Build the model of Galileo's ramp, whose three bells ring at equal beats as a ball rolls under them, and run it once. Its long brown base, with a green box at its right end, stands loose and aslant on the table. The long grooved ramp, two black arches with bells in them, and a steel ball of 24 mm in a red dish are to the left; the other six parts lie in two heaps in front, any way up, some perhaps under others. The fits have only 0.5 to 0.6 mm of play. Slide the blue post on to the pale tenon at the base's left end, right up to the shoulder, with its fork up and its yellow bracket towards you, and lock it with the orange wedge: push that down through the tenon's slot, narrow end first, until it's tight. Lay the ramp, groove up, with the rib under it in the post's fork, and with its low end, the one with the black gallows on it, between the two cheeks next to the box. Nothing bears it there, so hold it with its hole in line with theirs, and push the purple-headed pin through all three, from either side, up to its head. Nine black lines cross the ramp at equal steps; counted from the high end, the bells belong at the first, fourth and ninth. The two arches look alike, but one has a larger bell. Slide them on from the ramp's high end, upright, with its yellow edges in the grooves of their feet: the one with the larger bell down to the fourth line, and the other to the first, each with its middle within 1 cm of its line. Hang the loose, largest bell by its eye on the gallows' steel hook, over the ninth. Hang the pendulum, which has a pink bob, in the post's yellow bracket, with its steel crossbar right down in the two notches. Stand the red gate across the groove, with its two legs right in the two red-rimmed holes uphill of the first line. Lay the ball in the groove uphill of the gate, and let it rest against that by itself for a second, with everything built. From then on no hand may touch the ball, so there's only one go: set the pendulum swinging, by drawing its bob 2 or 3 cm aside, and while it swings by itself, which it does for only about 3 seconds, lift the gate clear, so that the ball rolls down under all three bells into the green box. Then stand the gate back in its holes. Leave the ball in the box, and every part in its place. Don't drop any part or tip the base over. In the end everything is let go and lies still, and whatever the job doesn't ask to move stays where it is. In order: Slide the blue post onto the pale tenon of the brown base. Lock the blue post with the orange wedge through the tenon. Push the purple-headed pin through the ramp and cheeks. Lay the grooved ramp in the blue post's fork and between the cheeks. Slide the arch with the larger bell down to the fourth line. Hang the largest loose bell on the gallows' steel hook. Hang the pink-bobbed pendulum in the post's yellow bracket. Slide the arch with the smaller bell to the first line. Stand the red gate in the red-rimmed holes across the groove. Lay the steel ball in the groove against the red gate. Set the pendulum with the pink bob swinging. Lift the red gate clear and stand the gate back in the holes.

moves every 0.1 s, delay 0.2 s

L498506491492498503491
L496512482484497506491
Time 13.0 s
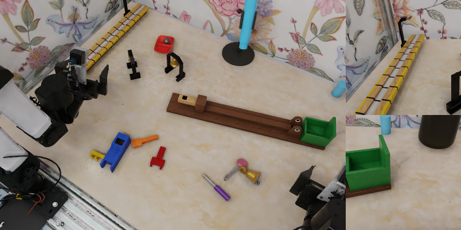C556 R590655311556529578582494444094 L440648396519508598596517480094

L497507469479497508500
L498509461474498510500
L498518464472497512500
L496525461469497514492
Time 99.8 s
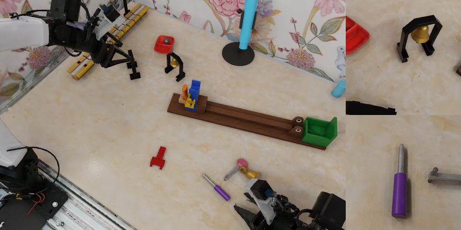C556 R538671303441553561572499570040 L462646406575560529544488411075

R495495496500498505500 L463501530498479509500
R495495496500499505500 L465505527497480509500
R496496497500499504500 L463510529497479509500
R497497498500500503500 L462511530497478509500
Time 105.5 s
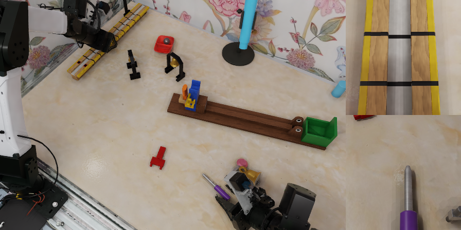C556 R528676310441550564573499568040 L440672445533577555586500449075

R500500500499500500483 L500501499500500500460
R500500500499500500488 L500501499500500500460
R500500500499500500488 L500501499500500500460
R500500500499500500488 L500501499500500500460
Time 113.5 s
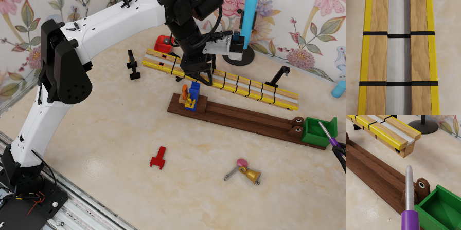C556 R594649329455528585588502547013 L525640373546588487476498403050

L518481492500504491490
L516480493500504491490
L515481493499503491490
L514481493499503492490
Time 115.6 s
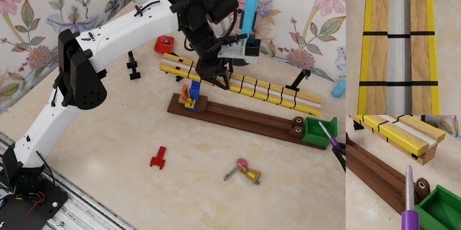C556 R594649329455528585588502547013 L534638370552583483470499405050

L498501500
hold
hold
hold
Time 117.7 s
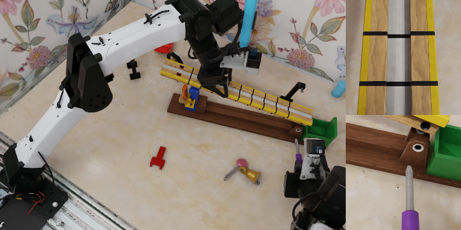C556 R575665325520553583598486486013 L534648370545588484471498404050

R505490508507511495490 L499508501
R504496510506507496490 L499507501
R509497510505506497490 L500502501
R510495511506505497490
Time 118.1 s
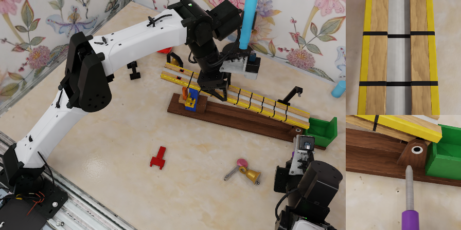C556 R575665327529552581596483477013 L534651370544588484471498404050

R508490514507503497490
R507486515508503496490
R507486514507502496490
R506488513507502497490
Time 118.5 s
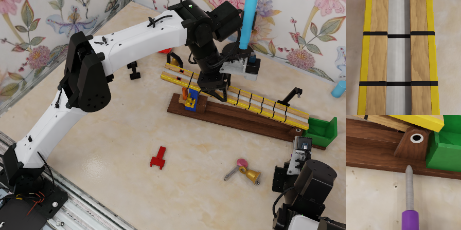C556 R576669328530553579595483475013 L534651370544588485471499404050

R506489512506502497490
R505488510506502497490
R505486509507502497490
R504485507507502497490
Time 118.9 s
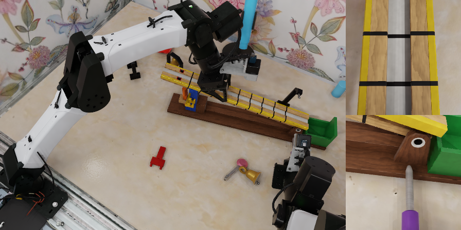C556 R577670330530554579595483475013 L534651370544589486471499404050

R504485507507502497490
R504485506507502497490
R504485506507502497490
R504487505506502497490
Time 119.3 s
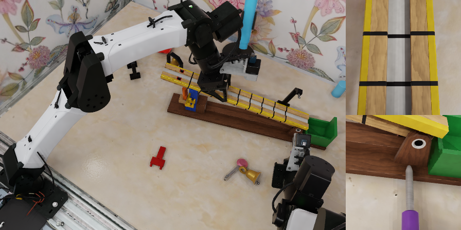C556 R577670331531553579595482475013 L534651370544589486471499404050

R503491504504501498490
R502494502
R501498500
R500499500
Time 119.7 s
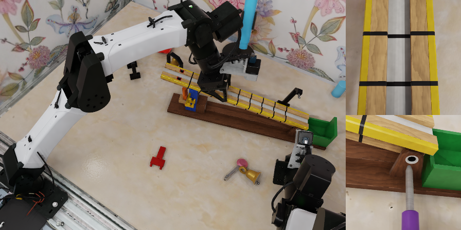C556 R578667332533548581594482473013 L534651370544589486471499404050

hold
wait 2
R500500499499501498490 L501502500500500501490
R501500500498502497490 L502503500
R501500501498501497490 L502502501
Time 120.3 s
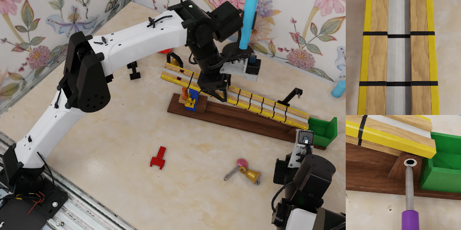C556 R578667332533548581594481472013 L534651370544589486471499404050

R501499501498501497490 L501502501
R502499502 L501503501
R502500502 L502504500
R501500502 L502504500
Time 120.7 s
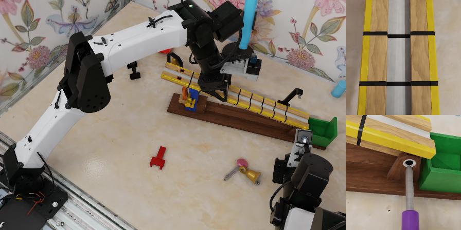C556 R578666333536547581593479471013 L534650369544589487471500404050

R501502502 L502504500
R501503502 L502507500
R501503503 L501510500
R501503503 L501511499498500502490
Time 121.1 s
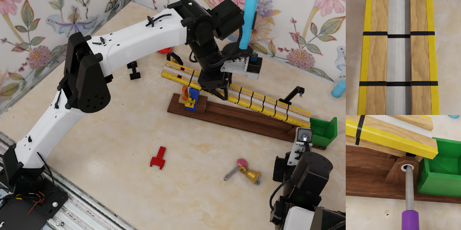C556 R579666333536547581593479470013 L535648369545588488470502405050

R501503504 L500510499498500502490
R501503504 L500508499
R502503503 L499504499
R502503504
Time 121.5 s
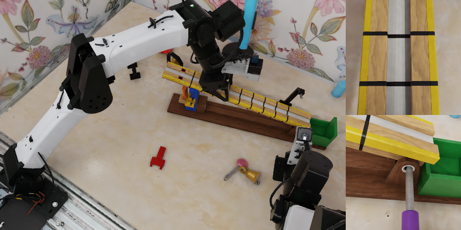C556 R579666334536547580593479471013 L535651369544589486470500404050

R502503505 L499498499
R503502507
R503502507
R503502507
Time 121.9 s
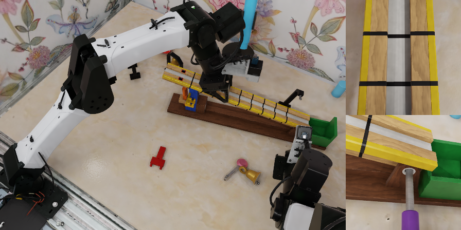C556 R579666335536547580593479471013 L535651369544589486470500404050

R503501509
R503501509
R503501508
R503501506 L498500498
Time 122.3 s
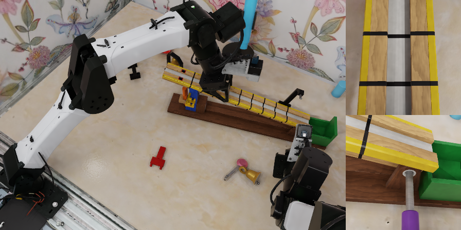C556 R579666336536548580593479471013 L535651370544589487471500404050

R503501506 L499500498
R503502506 L499500498
R503501506 L499500498
R503501506 L499500498
R503501506 L499501498
R502502506 L499501498
R503501506 L499500499
R503501506 L499501498
R503501506 L499500498
R503501506 L499500498
R502501501499498496490 L497501501499500501490
R501501498499498494490 L495501504
R500501497499498494490 L495501504499499501490
R500502497499498495490 L496501504
R500502497499499496490 L498500503
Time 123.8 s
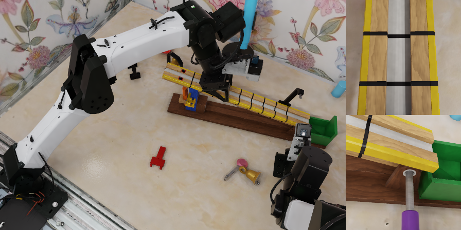C556 R579666336536548580593476472013 L535651370543589487471499404050

R500501498 L500500502
R500502498 L500500502
R500502498 L500500502
R500502498 L500500502
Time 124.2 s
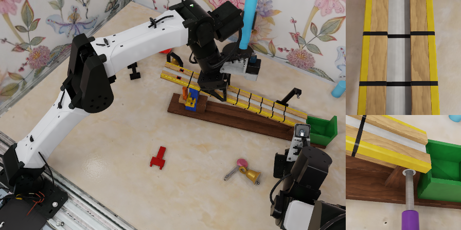C556 R579666336537547580593475472013 L534651370543589486471499404050

R500502500 L500500502
R501502503 L500500502
R502502505
R502502507
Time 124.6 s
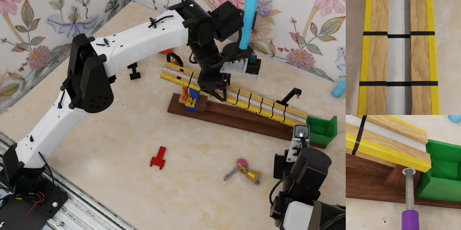C556 R579666336537547580592473473013 L534651370543589486471499404050

R502500509
R503500510
R503500510
R503500509
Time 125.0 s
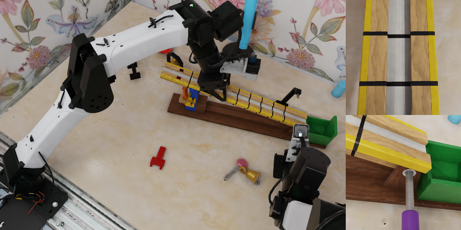C556 R580666336538546580592473472013 L534651370543589486471499404050

R502500508
R502500507
R502500507
R502500507
R502500506
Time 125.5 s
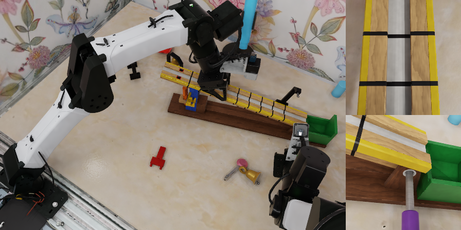C556 R580666337538546580592473472013 L534651371543589486472499404050

R501500505
R501500505
R501500505
R501500505
R501500505
R501500505
R501500505
R501500505
R501500505
R501500505
R502500500500499503490 L502500497
R502500496500498505490 L504500495
R502500496500498504490 L505500496
R500500497499498504490 L506500497500500499490
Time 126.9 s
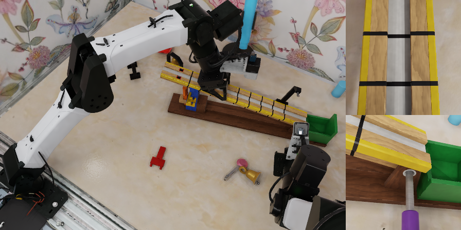C556 R580666337537546580592473473013 L534651371543589487473499404050

R500500497499499503490 L505500497
R500499497499499503490 L505500498
R500500497499499503490 L505500498
R500500497499499503490 L505500497
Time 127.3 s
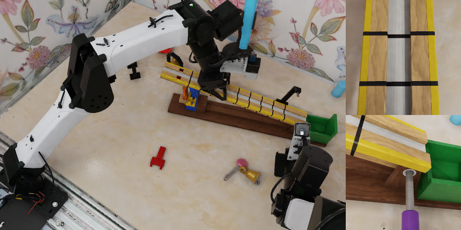C556 R580666337536547581593474473013 L534651371543589487473499404050

R499500499 L505500498
R498500502 L505500498
R499501505 L505500498
R500501506 L505500498
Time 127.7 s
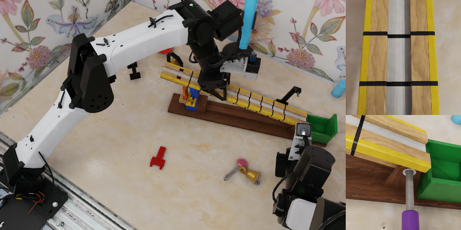C556 R580666337535548581593475474013 L534651371543589487473499404050

R501500508 L505500498
R501500510 L505500498
R501500509 L504500498
R501500508 L504500498
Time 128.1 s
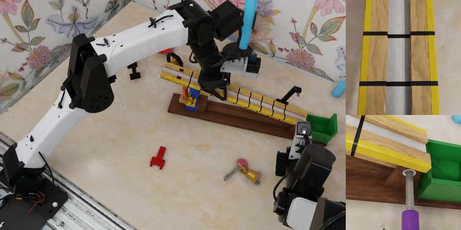C556 R580666337535548580594476474013 L534651371543589487473499404050

R501500507 L503500498
R501501507 L503500498
R501501507 L503500498
R501501507 L503500498
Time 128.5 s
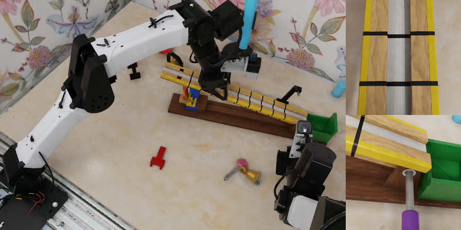C556 R581666338535549580594476474013 L534651371543589487473499404050

R501500507 L503500498
R501500507 L503500498
R501500507 L503500498
R501500507 L503500498
R501501507 L503500498
R501501506 L503500498
R501500507 L503500499
R501500501 L504500499
R501500497501500502490 L505500499
R500500497 L505501499
R499501498 L504501499
R499501498 L497499501
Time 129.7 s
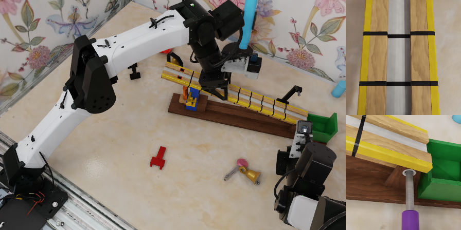C556 R581666338534549580594476475013 L537652370544589488473500404050

R499500498 L497499501
R499500498 L497499501
R499501498 L497499501
R499501497 L497499501
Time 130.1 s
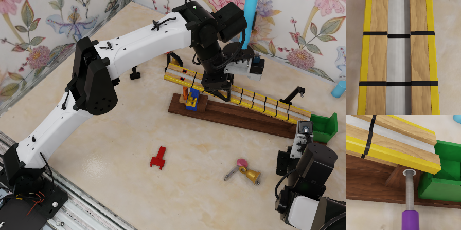C556 R581666338534549581594477475013 L537651370544589488473500404050

R498501500 L497499501
R498501503 L497499501
R499501505 L497499501
R500501507 L497499501
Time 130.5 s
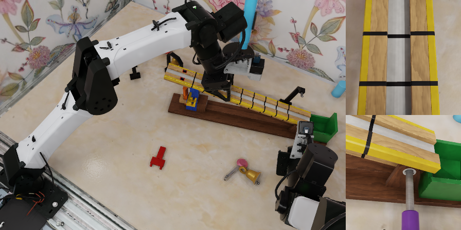C556 R581666338533549581594478475013 L537651370544589488473500404050

R501500509 L497499501
R502500511 L497499500
R502500510 L498499500
R502500510 L498500500
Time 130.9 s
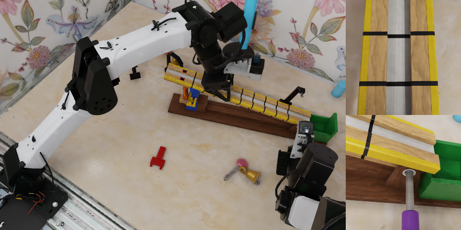C556 R581666338533549581594478474013 L537651370544589488473500404050

R502500510 L498500500
R502500510 L498500500
R502500510 L498500500
R502500510 L498500500
R502500510 L498500500
R502500510 L498499500
R502500510 L498499500
R502500510 L498500500
R502500510 L498500500
R502500510 L498500500
R502500510 L498500500
R502500510
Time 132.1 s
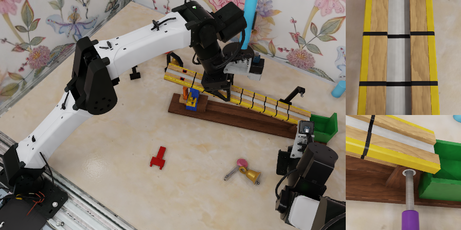C556 R581666338533549581594478474013 L537652371544589487473499404050

R500500504499500497490 L497499502500499500490
R499500499498500496490 L495499504
R499500498498500496490 L495499505
R498500498498500496490 L493499505
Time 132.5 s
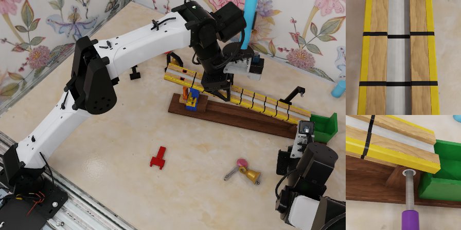C556 R581666338533549581594478474013 L537652371545588487473499404050

R498500498499500496490 L491499505
R498500499499500497490 L491499505
R499500499499500497490 L491499505501499503490
R499500500499500497490 L491499505501499503490
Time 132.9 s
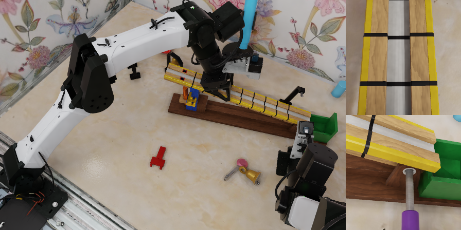C556 R581666337533549580594478475013 L537651371547587486473499404050

R499501499498500497490 L491499505501499503490
R499501501 L491499504501499503490
R500501503 L491499503501499503490
R501501505 L492499502501499503490
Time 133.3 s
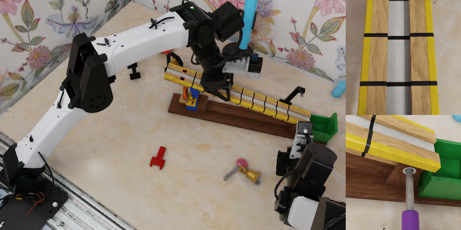C556 R580666337534549580594476475013 L537651371547587486473499404050

R501501507 L492499502501499503490
R502500510 L493499502501499503490
R502500512 L494499502501499503490
R502501511 L494499502
